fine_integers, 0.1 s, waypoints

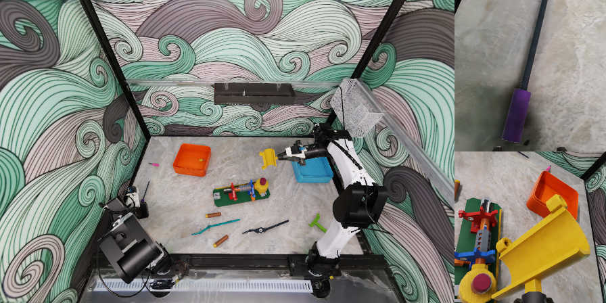R 357 -174 275, 12 88 -46, 88 12 46, 16. L 236 464 31, 64 13 -76, 23 -97 2, 38. Camera -135 54 887, 65 0 -76, 1 -100 1
35650,-17429,27492,-12978,-19741,-12874,1570,23632,46374,3073,-28674,-3507,-10754,3803

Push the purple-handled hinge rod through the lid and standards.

35626,-17446,27593,-12963,-19699,-12990,0,26242,48084,2753,-28240,-3515,-11142,3744
